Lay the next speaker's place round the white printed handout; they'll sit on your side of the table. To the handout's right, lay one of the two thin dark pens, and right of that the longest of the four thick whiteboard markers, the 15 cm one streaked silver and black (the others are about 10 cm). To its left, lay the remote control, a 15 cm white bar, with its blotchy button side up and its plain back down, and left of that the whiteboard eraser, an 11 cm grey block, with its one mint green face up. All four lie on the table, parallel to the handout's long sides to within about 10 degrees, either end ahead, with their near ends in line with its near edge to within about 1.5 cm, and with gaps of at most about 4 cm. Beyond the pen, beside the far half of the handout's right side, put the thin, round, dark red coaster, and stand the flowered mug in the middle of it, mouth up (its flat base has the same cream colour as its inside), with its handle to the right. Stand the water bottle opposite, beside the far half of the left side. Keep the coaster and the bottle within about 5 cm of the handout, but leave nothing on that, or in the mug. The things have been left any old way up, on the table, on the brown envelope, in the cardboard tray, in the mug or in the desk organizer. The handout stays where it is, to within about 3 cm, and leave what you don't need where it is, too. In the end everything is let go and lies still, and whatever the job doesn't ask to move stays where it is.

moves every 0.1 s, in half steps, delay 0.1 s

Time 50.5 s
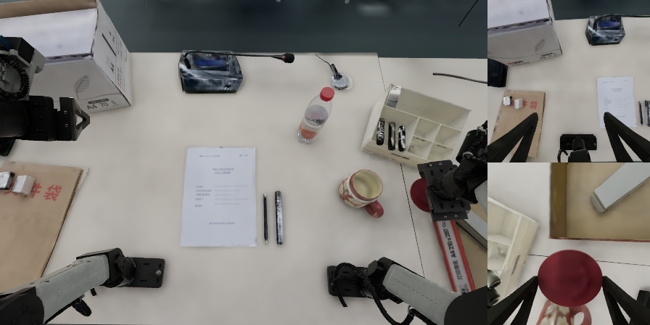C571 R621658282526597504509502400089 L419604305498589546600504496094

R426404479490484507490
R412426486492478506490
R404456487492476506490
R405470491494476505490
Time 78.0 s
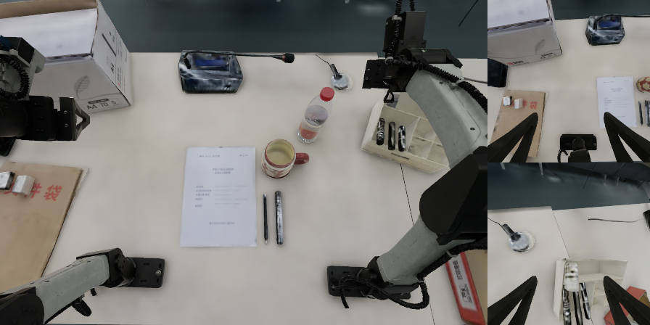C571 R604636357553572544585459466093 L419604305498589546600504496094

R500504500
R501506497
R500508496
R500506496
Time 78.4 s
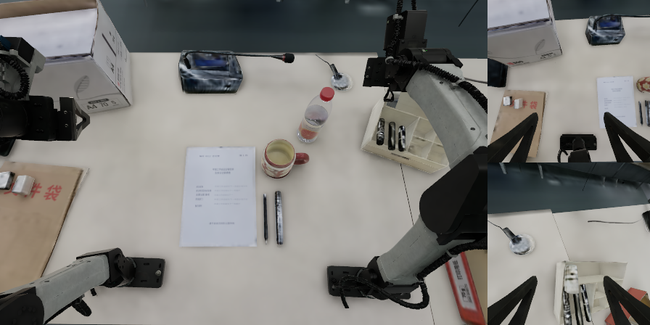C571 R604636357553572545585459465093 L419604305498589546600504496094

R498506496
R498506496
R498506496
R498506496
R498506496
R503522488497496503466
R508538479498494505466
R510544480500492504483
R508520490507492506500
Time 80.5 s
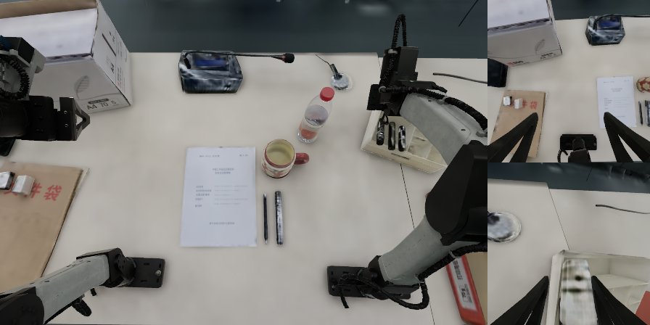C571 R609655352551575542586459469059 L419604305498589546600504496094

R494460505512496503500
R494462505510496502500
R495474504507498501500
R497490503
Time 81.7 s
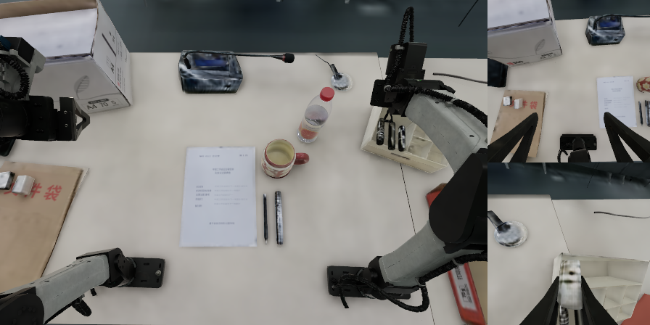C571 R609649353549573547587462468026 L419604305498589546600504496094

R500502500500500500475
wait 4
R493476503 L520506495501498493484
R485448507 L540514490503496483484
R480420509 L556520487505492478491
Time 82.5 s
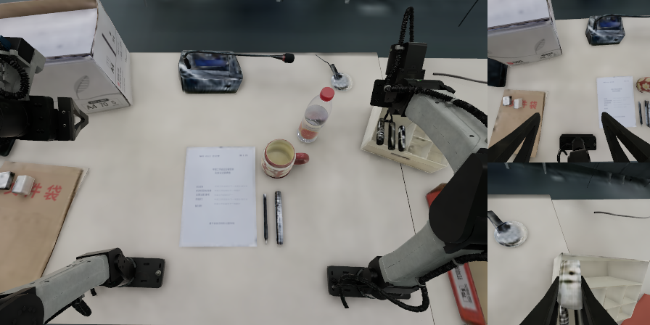C571 R609649353549573547587462469026 L420605305498589545600503497083

R477398513 L562514487508492474500
R473402508 L558504493512490474500
R469406504 L556504496512490473500
R471410500 L558508497512490473500
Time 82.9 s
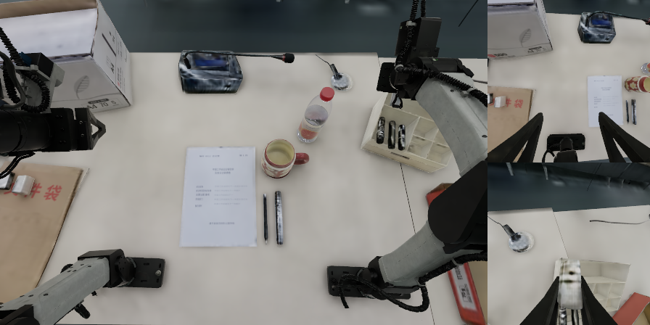C571 R606635356548573549587463469025 L428609302505589545600494499079

R474420497493504499490 L558508497512490473500
R476428496490506498490 L559506499512490473500
R475442494486506498490 L559504499511488471500
R478456490484506499490 L555504501511490471500
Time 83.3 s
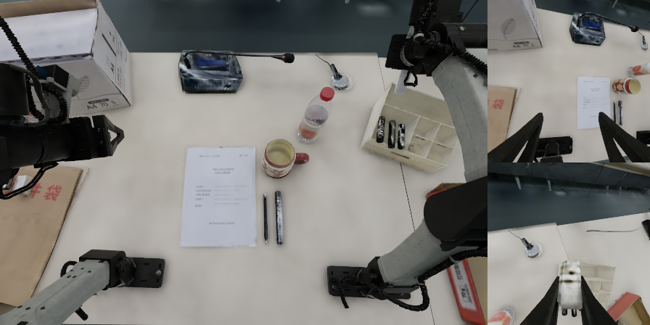C571 R602617359547570553588466468025 L437612300513587548599484503079

R473464466481508507490 L563508497512488468500
R469468444481512516490 L571510496513486465500
R467490420480514527490 L581510493514486463500
R461514408477516537490 L579508499514482463500
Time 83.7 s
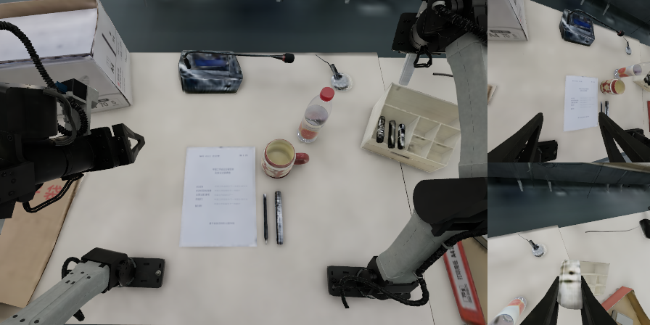C571 R599605356545573552589469466025 L447615297523584550596471505079

R459536398476516544490 L574506503514480463500
R459526389480518547490 L570504507515476462500
R460510386485522549490 L568504508515476462500
R462502394490526549490 L568502508517474461500
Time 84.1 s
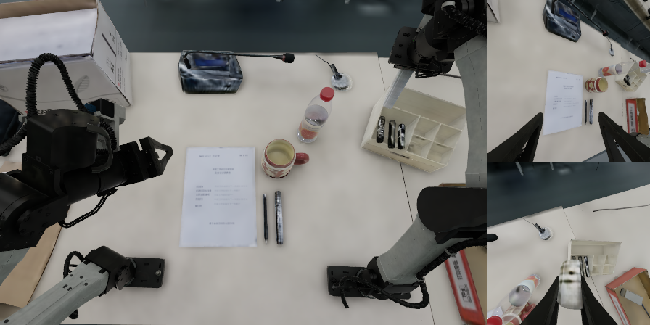C571 R594611344533585541591483462025 L461620293535578552590456507079

R461512401488528550490 L569498510516474459500
R463524407482530550490 L569498510516472459500
R464530413479532550490 L568494513516472459500
R462532418479532550490 L569494512517472457500
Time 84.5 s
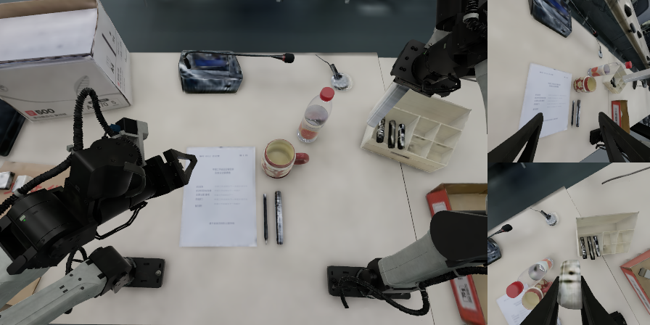C571 R588612332517592535588502452025 L473625290543571555582443510079

R462532418478532548490 L568492513517472457500
R460528419478532548490 L569490512517472455500
R460526424478534548490 L569488512517472455500
R459526426475534547490 L572492513517472455500
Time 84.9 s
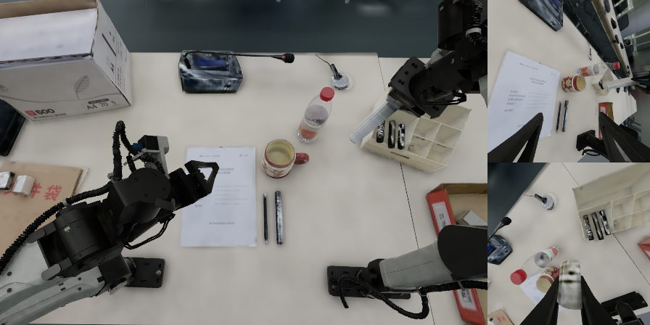C571 R584618323501597526578515439025 L485628288550562560571430512079

R458528429474534548490 L572496513515472456500
R456528430472534548490 L571494511514472454500
R456528430471536547490 L572490508513472452500
R455526433471536547490 L571490507515474451500
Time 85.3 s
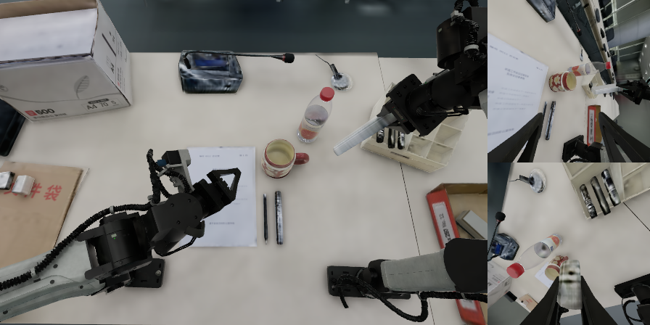C571 R579624315485597517564523426025 L497632286555552566559420514079

R453524438472536544490 L571490505515474451500
R453524442472536544490 L569490506513474452500
R453522447472536544490 L568486504512474450500
R455522450470536545490 L567486502511476448500
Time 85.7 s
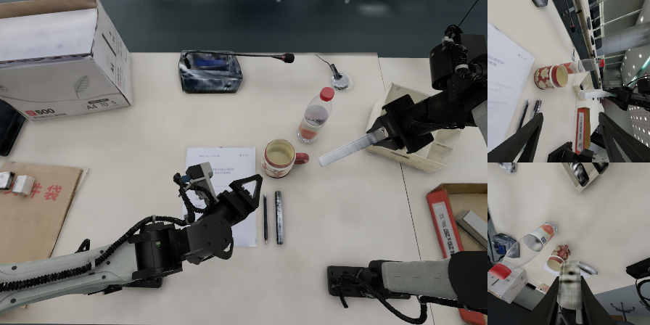C571 R573630307469595509546523415025 L510636284557540571545412514079

R456520452470536545490 L565488498511476448500
R456518452470536545490 L565488496511476448500
R453518451467536544490 L566484496511478448500
R454516453467536544490 L569476497510478447500
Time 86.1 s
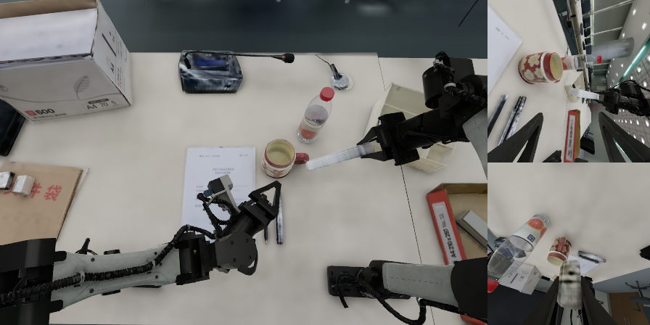C571 R569636301454589504528519406025 L521642282558529576531406513079

R462504465474528534490 L549460501509480454500
R465502468475526531490 L542460500508482455500
R466498469477524531490 L536466501507484459500
R468502464474524530490 L540482497505484464500
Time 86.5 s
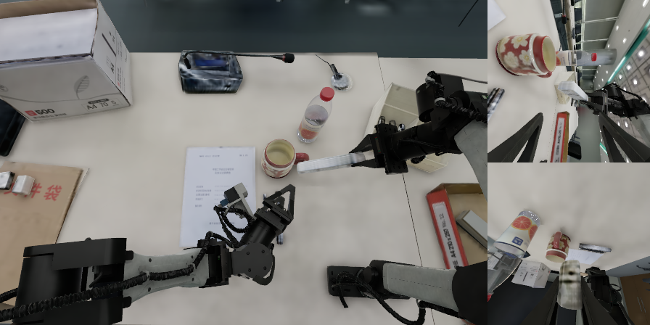C571 R565640297444583503514513402025 L530641281557516580514401510079

R472496469479518525490 L530488497503488474500
R474494472480516523490 L522484496504488476500
R476492472481516522490 L517484499503490479500
R478494471480514523490 L519492498502490481500
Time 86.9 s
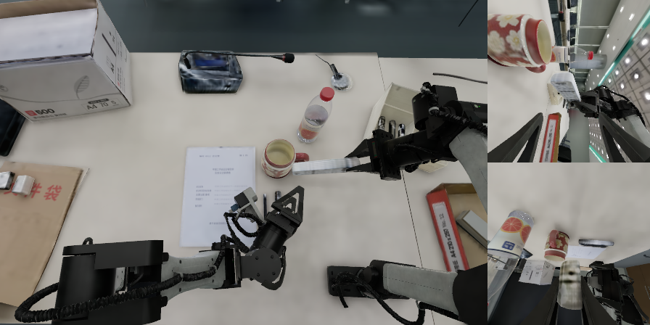C571 R562642295438579502506508400025 L535641280556509582503400509079

R478492471479514521490 L518498496502492486500
R478492473481512520490 L518498496503492488500
R477492473481512520490 L518498496503492488500
R478492471481512520490 L515500495504492489500
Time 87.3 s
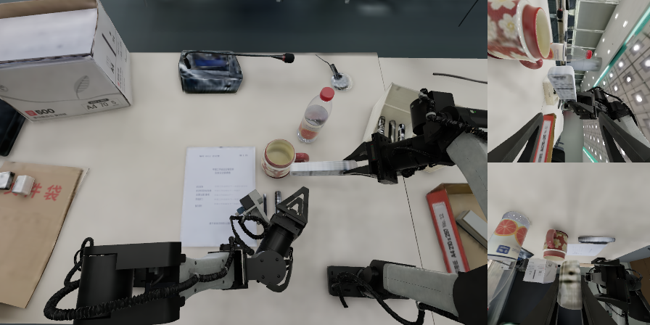C571 R561643294435576502501504400025 L538641280555505584496400508079

R479488474482510519490 L512500497503494492500
R483486477483508517490 L505500497502494495500
R485484478484508514490 L502498499503496497500
R485486478486506513490
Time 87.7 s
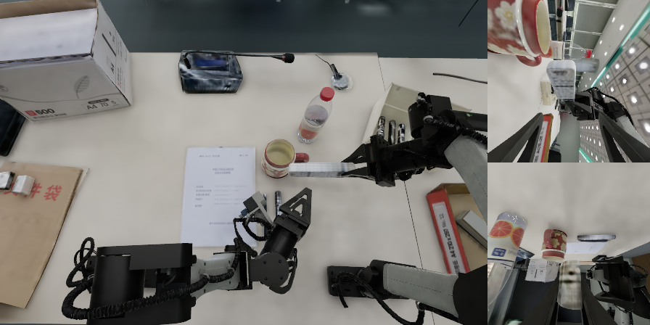C571 R560644293433574502499502400025 L539641279554502584492401508079

R485486478486506513490
R485486478486506513490 L503504497
R487488477487504510490 L501504497
R490490478488504508490
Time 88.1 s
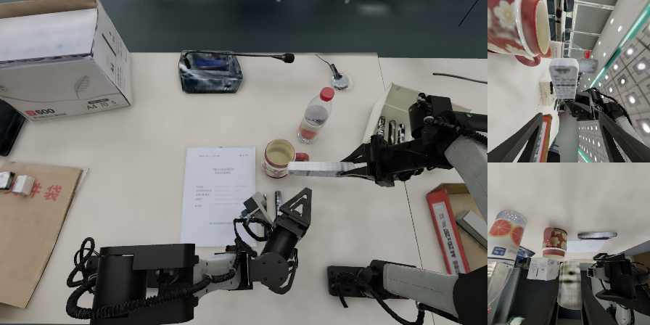C571 R559643293431572503497501400025 L540641279553501585492401507079

R493494481489502505490
R496496486493500503490
R498500492
hold
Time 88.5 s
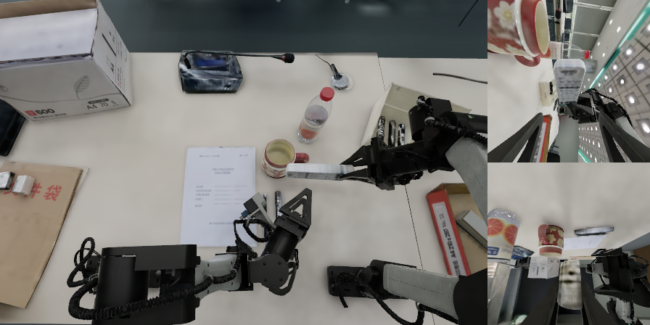C571 R558641291429570501496497400025 L540640279552501585491401506079

hold
hold
hold
L512502512497500503500
L524500524495502504500
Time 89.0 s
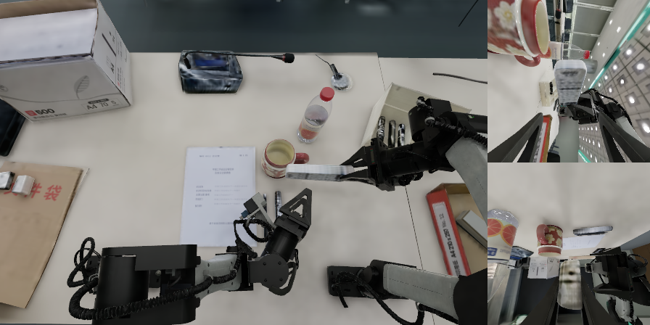C571 R558641290429570500496496400025 L540640279552501585491401506079

L533502538494504507500
L534512546494504511500
L527520538495506513500
L528524531496508511500
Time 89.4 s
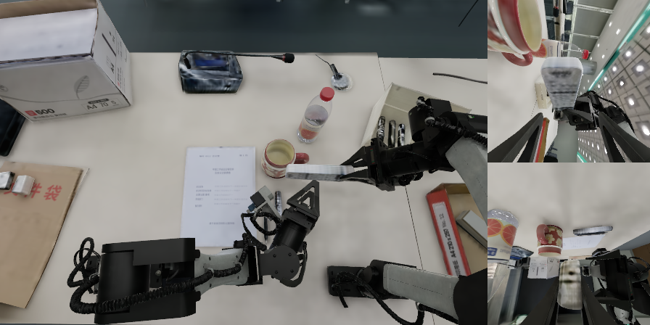C571 R558641290429570500496496400025 L544638284551501586491401507079

L525522526495508509500
L526518528496508506500
L522514527496506506500
L516514519496506506500
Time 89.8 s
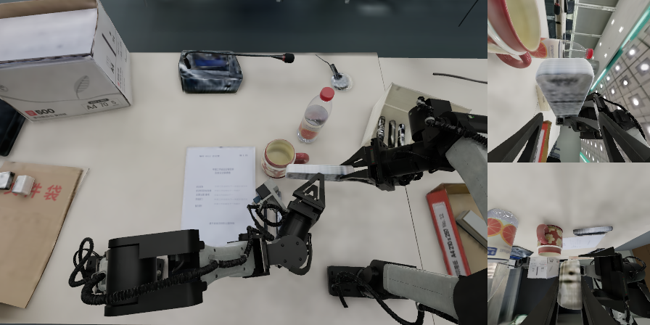C571 R558641290429570500496496400025 L547639288552503586493401507079

L514514516496506506500
L514514516497506503500
L515514522497506503500
L515514524497506503500
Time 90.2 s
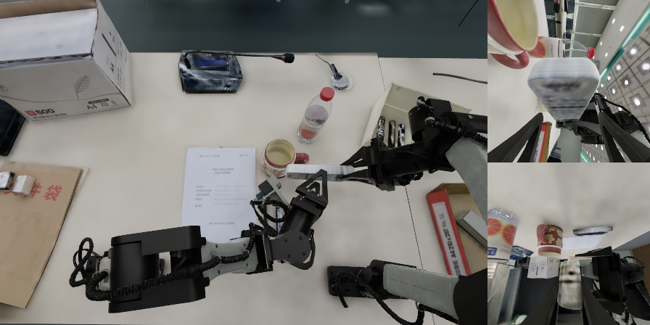C571 R558641290429570500496496400025 L548639289552503585494400508079

L512510521497506503500
L510508513497506503500
L508510507497506503500
L507510506497506503500
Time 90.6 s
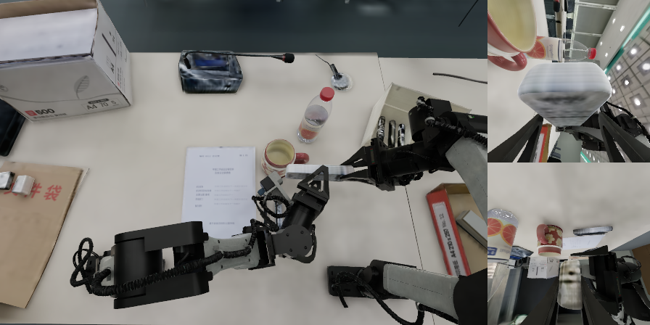C571 R558641290429570500496496400025 L549640292552503585494400508079

L507510506497504503500
L505510506497504503500
L505510506
L503508505
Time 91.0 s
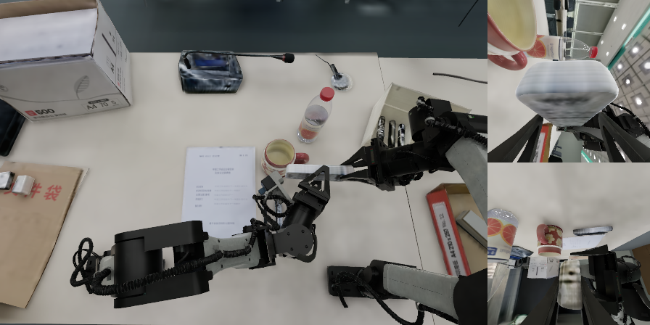C571 R558641290429570500496496400025 L550640292553504585495400508079

L501504502
hold
hold
hold
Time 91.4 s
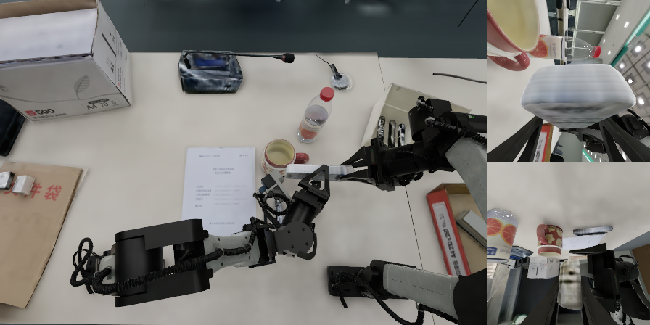C571 R558641290429570500496496400025 L550641292554506584496400509079

L500498500499500498460
L500498500500500500460
L500498500500500500460
L500498500500500500460
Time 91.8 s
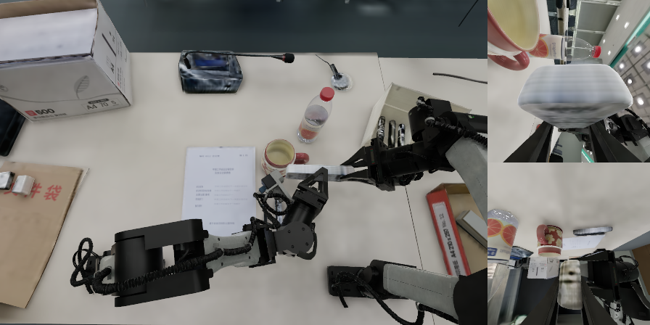C571 R558642290429570500496496400025 L550641292554505584496401509047

L500498500500500500460
L498498501500500500460
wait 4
R500500500500500500540
R500500500500500500540
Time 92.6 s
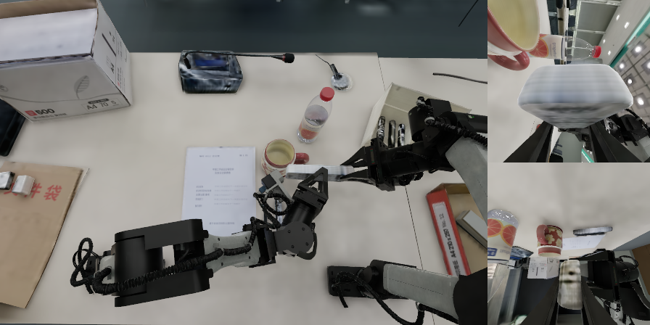C571 R558642290429570500496496400029 L550641292554506584496401509047

R500500500500500500536
R500500500500500500506 L500494500
L500494500
L500494500
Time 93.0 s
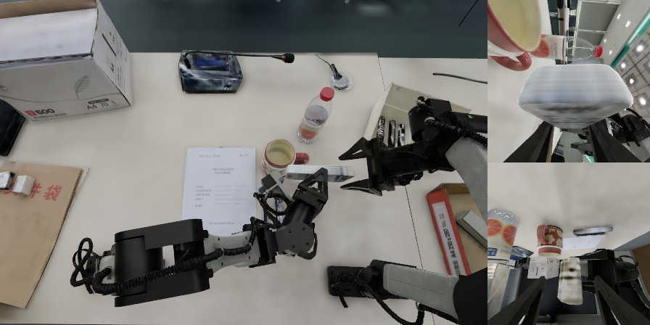C571 R558642291429570500496496400068 L550642292554507584497401510047

L500494500
L500494500
R515480500 L478500495494508505490
R530462499504500500500 L456506490488514512490
R545440497509500500500 L432512486481522522490
R550428490511496499500 L424502483476526524490
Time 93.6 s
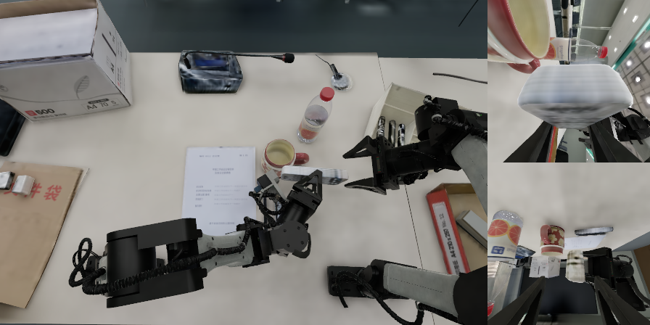C571 R561639292429570503494498400068 L546645292557512581503401513047

R558438477515486495500 L424504478474532525490
R563452469520478491500 L423518472472534531490
R561480461523468483500 L421534468470536536490
R558496458527462477500 L420544466469536538490
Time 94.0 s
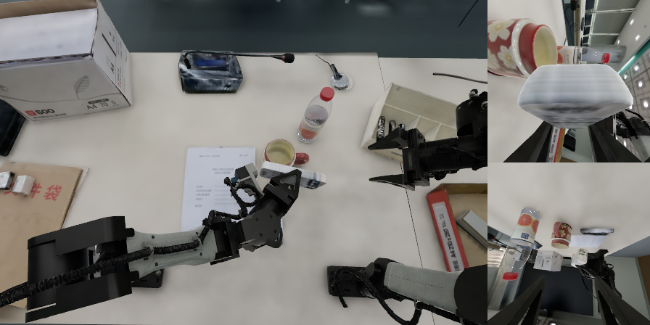C571 R572631292430571511496511401068 L533643290565528571516404523047

R555508457528458474500 L418544465469536538490
R556510459529456471500 L416546462470536540490
R556512459528456469500 L413548459471538542490
R555514457527454468500 L412548457471540542490
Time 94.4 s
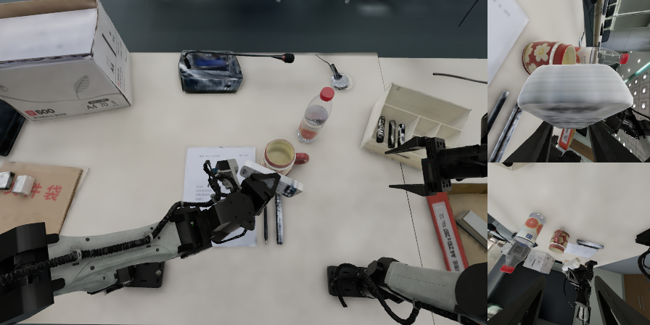C571 R582633289437576512513526404068 L521646288568547555534412533047

R554516455527452468500 L409550456469542543490
R556518454524452467500 L407552453469542543490
R557518456523450465500 L406552449469544543490
R558518458525450464500 L407546446471544542490
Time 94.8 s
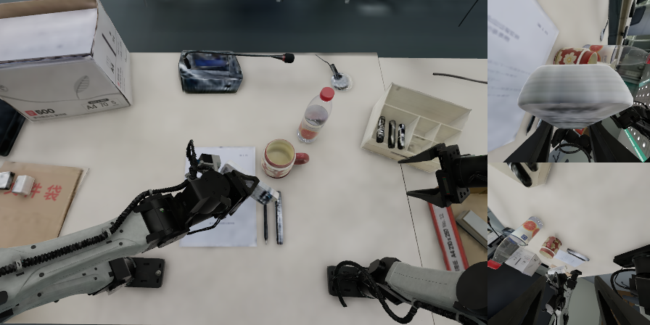C571 R592636286444582512534536413068 L507651286566566537554425538047

R561518461524448462500 L408538445470544540490
R565518463524448462500 L412526448471546538490
R566518467524446460500 L416514453471546533490
R567518469521446459500 L414512452473546532490
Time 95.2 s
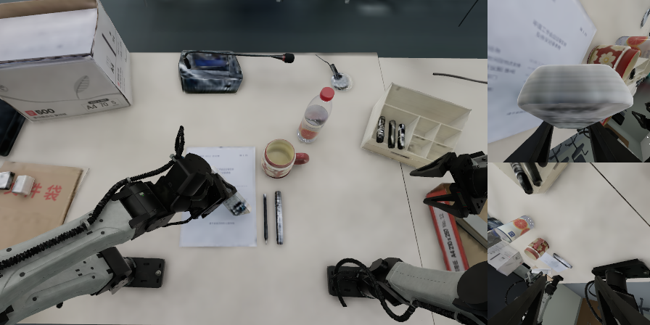C571 R602640281453588512556539427068 L493658282555582516573444539047

R567520469519446460500 L412516448469546534490
R569520468516444459500 L408524444466546536490
R572522469513444461500 L405526443464546537490
R573522468511444462500 L404526441464546537490
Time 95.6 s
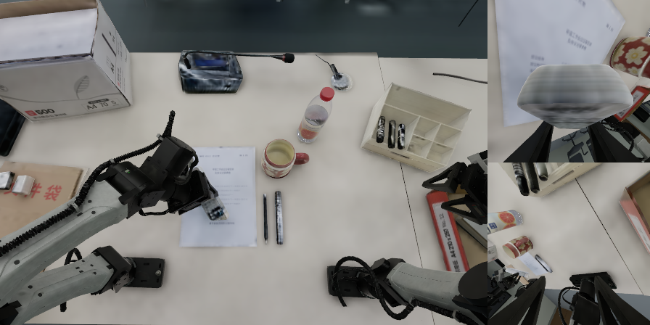C571 R612643278464593512576536446068 L480660280543590498586460531047

R574522470509444463500 L403522439462546537490
R576526469505442463500 L402518442461544536490
R577528471501442464500 L398516442462544537490
R577530471497442466500 L392516444463542539490
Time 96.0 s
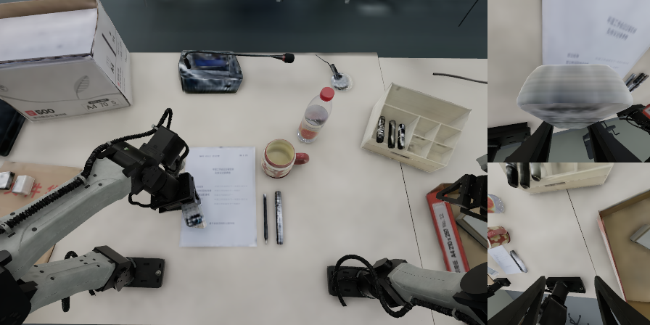C571 R622645275477597511591526468068 L467664276527594479595477520047

R579528470496442467500 L392520444464542541490
R581526469494442468500 L393526446464540541490
R581524469492442468500 L415538451468534535490
R583522470492442468500 L435548455472526526490
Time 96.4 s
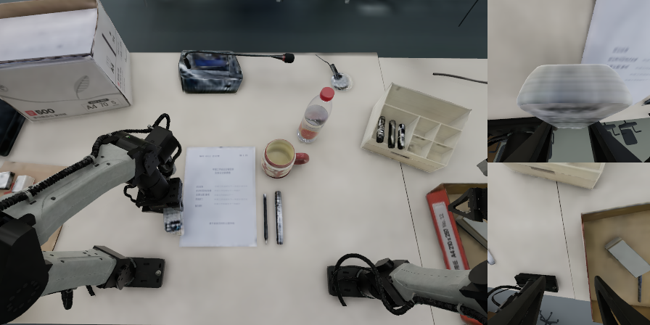C571 R632649271486599506599514492068 L455670274509593465600493507047

R586520471490440469500 L454548458478518519490
R588518470487440468500 L464544461483512515490
R588516472486442469500 L472526469486508513490
R593512472484442470500 L476514472487506510490
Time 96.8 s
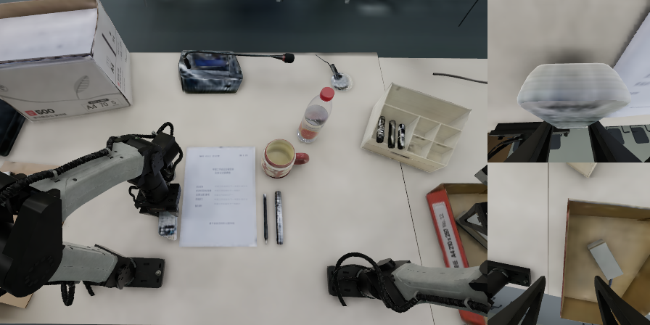C571 R642654268495600501598505518068 L451676271502591460600498500047

R596510473482442471500 L476514472487506510490
R597508472480442472500 L476512472488506512490
R575500481485458476500 L476512472488506512490
R570498481484462479500 L476512472488506512490
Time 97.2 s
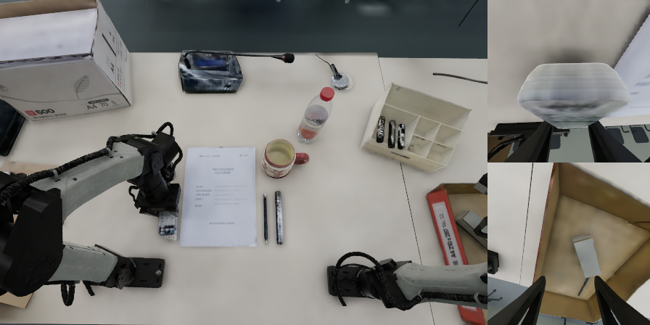C571 R652658265504600495590499543068 L451676271502591459600498501047

R567496482483464482500 L476512472490506511490
R568498480483466483500 L477512473490506511490
R554496484484474485500 L477512473490506511490
R548494484487478486500 L477512473490506511490
